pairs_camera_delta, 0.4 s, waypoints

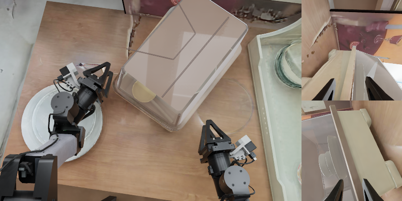R 163 75 768, -17 -86 48, -15 51 85, 33. L -131 -90 816, 54 -78 33, 1 -39 -92, 50. Camera 896, 0 -25 -97

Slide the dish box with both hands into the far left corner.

R: position x=-58 y=+44 z=-16 rotation rx=+2.2 ry=+10.2 rz=+6.9 grip=+23 | L: position x=+29 y=-44 z=+10 rotation rx=+0.7 ry=+6.3 rz=+18.8 grip=+15
